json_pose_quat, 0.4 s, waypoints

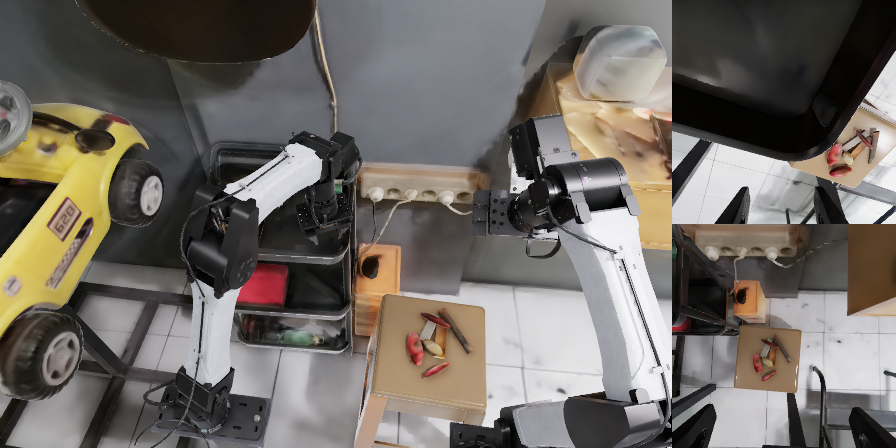R 271 -214 317, 48 1 -88, 3 -100 0, 95. L 360 104 109, -1 -3 -100, 40 -92 3, 45. Camera -215 -20 920, 60 11 -79, 13 -99 -3
{"right": {"position": [0.271, -0.214, 0.317], "rotation": [0.001, -0.968, -0.014, -0.249], "gripper": 0.095}, "left": {"position": [0.360, 0.104, 0.109], "rotation": [0.014, 0.979, 0.205, -0.006], "gripper": 0.045}}

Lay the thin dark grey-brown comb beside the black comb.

{"left": {"position": [0.337, -0.051, 0.074], "rotation": [0.035, 0.920, 0.390, -0.014], "gripper": 0.039}}
